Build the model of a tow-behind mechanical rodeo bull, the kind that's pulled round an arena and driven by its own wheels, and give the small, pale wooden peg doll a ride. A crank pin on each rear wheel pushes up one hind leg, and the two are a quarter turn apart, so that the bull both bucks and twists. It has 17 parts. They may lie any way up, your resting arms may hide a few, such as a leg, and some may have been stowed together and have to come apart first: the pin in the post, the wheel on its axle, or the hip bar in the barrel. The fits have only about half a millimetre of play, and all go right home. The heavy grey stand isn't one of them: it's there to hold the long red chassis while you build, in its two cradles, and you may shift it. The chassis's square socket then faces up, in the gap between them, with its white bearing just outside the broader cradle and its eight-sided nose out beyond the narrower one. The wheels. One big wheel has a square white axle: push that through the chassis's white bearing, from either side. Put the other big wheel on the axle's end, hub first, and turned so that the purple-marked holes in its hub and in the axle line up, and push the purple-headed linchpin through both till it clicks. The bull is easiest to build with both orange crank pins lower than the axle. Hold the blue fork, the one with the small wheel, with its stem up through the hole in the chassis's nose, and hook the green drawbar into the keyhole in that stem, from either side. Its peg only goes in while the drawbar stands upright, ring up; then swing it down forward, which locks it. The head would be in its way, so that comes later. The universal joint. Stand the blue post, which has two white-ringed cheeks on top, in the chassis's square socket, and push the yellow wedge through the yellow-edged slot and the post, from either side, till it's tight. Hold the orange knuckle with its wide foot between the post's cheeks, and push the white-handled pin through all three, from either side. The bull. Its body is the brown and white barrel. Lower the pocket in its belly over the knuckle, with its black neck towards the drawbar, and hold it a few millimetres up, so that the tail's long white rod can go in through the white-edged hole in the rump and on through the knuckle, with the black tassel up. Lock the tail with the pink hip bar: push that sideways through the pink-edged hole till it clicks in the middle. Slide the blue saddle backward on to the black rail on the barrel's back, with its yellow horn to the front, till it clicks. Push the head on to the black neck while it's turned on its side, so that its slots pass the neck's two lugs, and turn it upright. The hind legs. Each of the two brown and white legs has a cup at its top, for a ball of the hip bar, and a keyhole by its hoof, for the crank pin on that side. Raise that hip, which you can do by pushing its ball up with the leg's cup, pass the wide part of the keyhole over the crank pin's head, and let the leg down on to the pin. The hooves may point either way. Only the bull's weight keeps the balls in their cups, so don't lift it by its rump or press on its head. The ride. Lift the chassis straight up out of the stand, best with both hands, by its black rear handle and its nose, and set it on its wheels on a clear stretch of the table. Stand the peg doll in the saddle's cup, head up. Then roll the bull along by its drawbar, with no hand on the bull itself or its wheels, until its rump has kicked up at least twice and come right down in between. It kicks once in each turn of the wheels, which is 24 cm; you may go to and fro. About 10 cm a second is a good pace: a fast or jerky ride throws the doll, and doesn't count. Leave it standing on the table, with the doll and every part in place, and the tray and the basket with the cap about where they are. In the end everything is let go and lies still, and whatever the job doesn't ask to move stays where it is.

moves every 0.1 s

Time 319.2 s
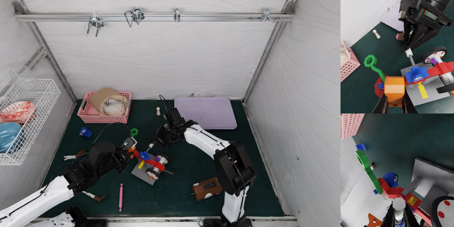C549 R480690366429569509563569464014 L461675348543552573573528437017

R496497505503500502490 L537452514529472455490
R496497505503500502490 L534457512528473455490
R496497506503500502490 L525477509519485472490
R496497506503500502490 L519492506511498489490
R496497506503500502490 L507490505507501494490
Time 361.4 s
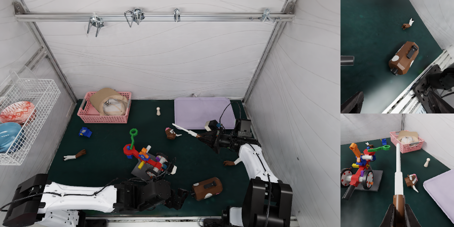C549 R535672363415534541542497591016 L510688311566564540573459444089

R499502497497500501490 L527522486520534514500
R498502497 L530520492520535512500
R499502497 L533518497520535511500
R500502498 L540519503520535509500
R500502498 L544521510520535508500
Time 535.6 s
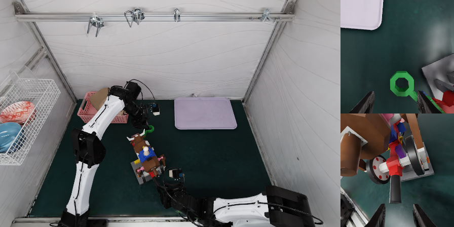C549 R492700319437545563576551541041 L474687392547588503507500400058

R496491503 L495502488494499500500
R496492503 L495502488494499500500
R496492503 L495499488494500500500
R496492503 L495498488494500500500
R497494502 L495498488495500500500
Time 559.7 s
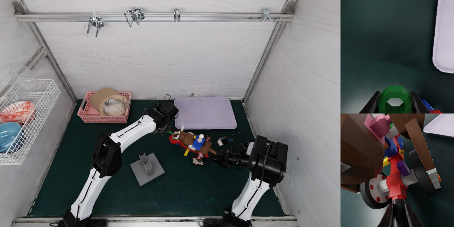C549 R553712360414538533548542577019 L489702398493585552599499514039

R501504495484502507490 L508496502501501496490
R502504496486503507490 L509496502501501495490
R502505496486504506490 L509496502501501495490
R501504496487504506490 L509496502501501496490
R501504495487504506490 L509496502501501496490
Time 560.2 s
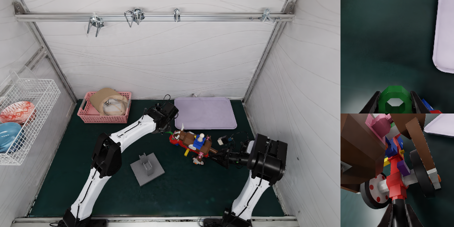C549 R553712360413538532547543578019 L488702398493585552599499515039

R501504495487504506490 L509496502501501495490
R501504495487504505490 L509496502501501496490
R501504495487504505490 L509496502501501496490
R501504495487504505490 L509496502501501495490
R501504495487504505490 L509496502501501495490
R501504495487505505490 L509496503501501495490
R501504495487505505490 L509496502501501496490
R501504495487504505490 L509496502501501496490
R501504495487504505490 L509496502501501495490
R501504495487504505490 L509496503501501495490
R501504495487504505490 L509496502501501495490
R501504495487504506490 L507497502501498496490
R501503495487503506490 L504499501501496497490
R501503495488503507490 L502501501500493497490
R501503496488502507490 L500503501500490497490
R501504496489502507490 L499506500500489498490
R501504496489502507490 L497508500500488499490
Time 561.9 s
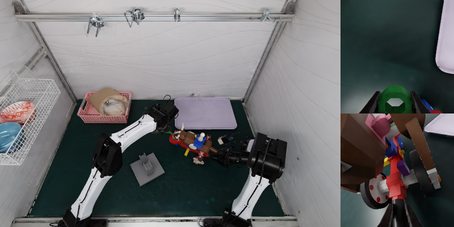C549 R554712361412537530545544578019 L488702397491586550598499519039

R500504496490502507490 L498508502500488499490
R500504496490502507490 L498510503501488499490
R500504496490502507490 L499510504501489499490
R501504496491503506490 L500511505502490499490
R501505495491503506490 L501510507503492498490
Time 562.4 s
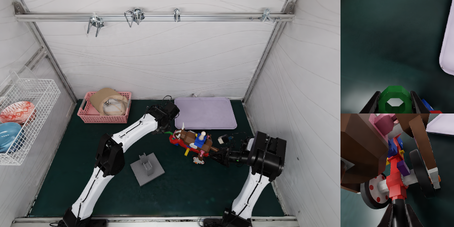C549 R554713362411536529544546578019 L487703397488587547597500525039

R501505495491503505490 L503510508503494498490
R501505495491503505490 L503510508504494498490
R501505495491503505490 L503510508504494498490
R501505495491503505490 L504510508504495498490
R501505495491503505490 L503510508504495498490
R501505495491503505490 L503510508504494498490
R501505495491503505490 L503510508503495498490
R501504495491503505490 L503510508503495498490
R501504495491503505490 L504509508504495498490
R501505495491503505490 L504509508503495498490
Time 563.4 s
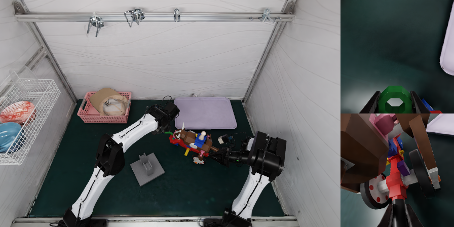C549 R554713362411536529544546578019 L487703396488588547597500526039

R501505495491503505490 L504509509504496498490
R501505495491503505490 L504509509504496498490
R501504495491503505490 L504509509504496498490
R501504495491503505490 L504509509504496498490
R501504495491503505490 L504509509504496498508
R501504495491503505490 L504509509504496498500
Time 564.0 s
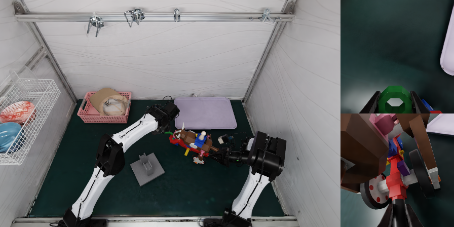C549 R554713362411536529543546577019 L487703396487588547596500527039

R500505495491503505490 L504509509503497498500
R500504494492503504490 L503506508503498499500
R499504494493502504490 L502500506
R499503493493502504490 L502499504
R499503493493502503490 L501498504
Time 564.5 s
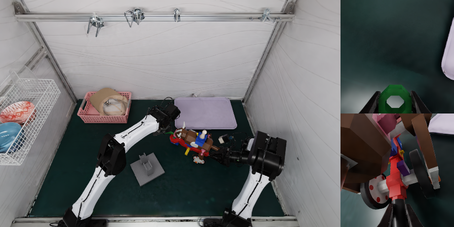C549 R554713362411535529544548576019 L488705398487587548596499529040

R499503493493502503490 L501498504
R499503493493501504490 L501498503
R499503493493501504490 L501498503
R499503493493501503490 L501498502
R499503492493501503490 L501498502
R499503492493501503490 L500498501
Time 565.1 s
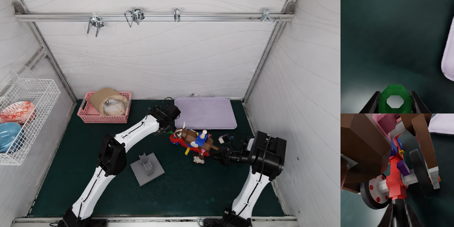C549 R554713362411535529544548576019 L488706398487587548596498529040

R499503493493501503490 L500498501
R499503492493501503490 L500498500
R499503492493501503490 L500498500
R499503492493501503490 L500498500
R499503492493501503490 L500498500
R499503492493501503490
R499503492493501503490
R499503492493501503490
R499503492493501503490
R499503496497500501532
R499503499500499499532
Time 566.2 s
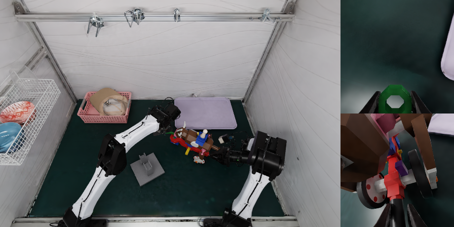C549 R556714365413538531546541579038 L488706398487587548596498529040

R497500496496500502524 L499498501
R488495483488500509500 L497498502
R499493481483513510500 L496498503
R512490483481526510500 L496498503
R519486476479536510500 L496498503
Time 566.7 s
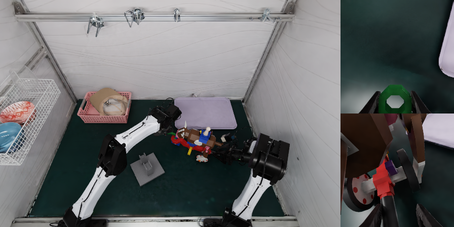C549 R561715368419542541555531578050 L489706397488587547596498528040

R520482472478540512500 L494497504
R511486467477537514500 L492497505
R500494463475533517500 L494497504
R493503457473530519500 L495497503
R491509452472529520500 L496497503
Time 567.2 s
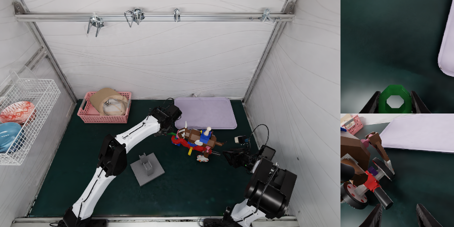C549 R575705363453548574588528538050 L490706397489587547596498527040

R484514439469526521500 L496497503
R477520428466523522500 L496497503
R469520441473510522500 L496497503
R462520458481498522500 L497497503
R461526468482495523500 L497497503
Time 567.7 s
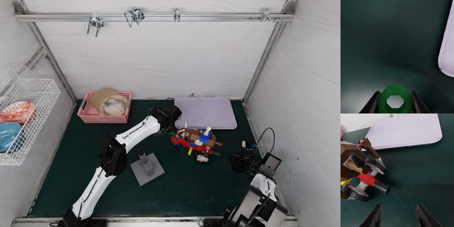C549 R579700355471553580595527516050 L490706397488587547596498528040

R463526470483495523500 L497497503
R464523471484496522500 L498498502
R463523471484496522500 L500498501
R464522471484496522500 L501498500
R464522471484496522500 L501499499
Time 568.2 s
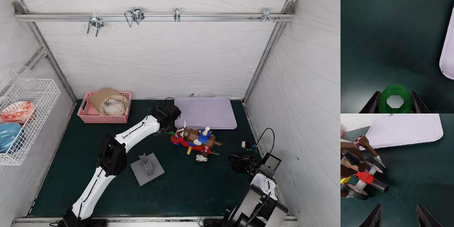C549 R579701354470553579594529516050 L489706398487587548596498528040

R464523471484496522500 L502499499
R465522471484496521500 L501499499
R469520473485497519500 L501499499
R475515478487498516500
R481512482489499512500
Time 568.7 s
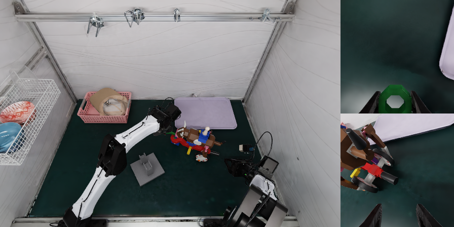C549 R573704350462554575590540517050 L489706398487587548596498529040

R486510486490499509500
R489508488492499507500
R492506491493500505500
R495505493495500504500
R498503496497500502500
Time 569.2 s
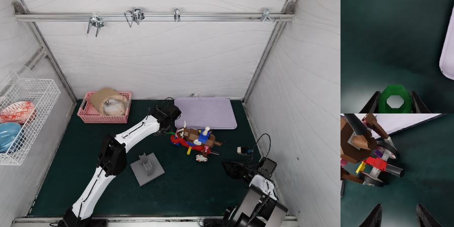C549 R570706347458556571587547514050 L489706398487587548596498529040

R500502498
hold
R502499501
R502499501
R502499501
R502499501
R501499501
R501499501
R501499501
R501499501
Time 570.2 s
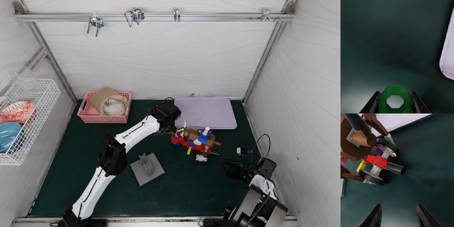C549 R570707347457557570586549514050 L489706398487587548596498529040

R494483496495504501460
R487467491489509504460
R486446493491513500470
R488436496494517497489
R492439501497523494500
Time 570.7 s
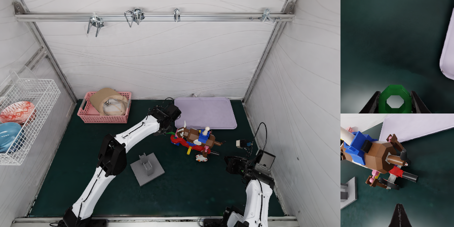C549 R564687347464558573589544510000 L489706398487587548596498529040

R497444505499529492500
R498455512505532490500
R501461517511535489500
R499477517511532489500
R499484516512529489500
